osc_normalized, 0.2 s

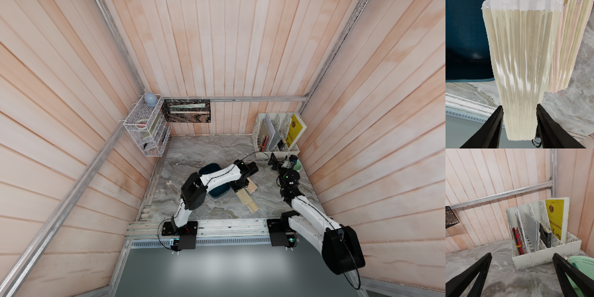R 334 -295 251, 99 -11 5, -10 -97 -22, 91. L 197 -42 105, 0 -3 -100, 50 -87 3, 48. Camera -108 67 886, 62 -2 -78, -3 -100 1

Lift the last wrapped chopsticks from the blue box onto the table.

[0.000, 0.000, 0.000, 0.000, 0.000, 0.000, -1.00, -0.112, -0.243, -0.005, 0.009, -0.003, 0.027, 0.07]
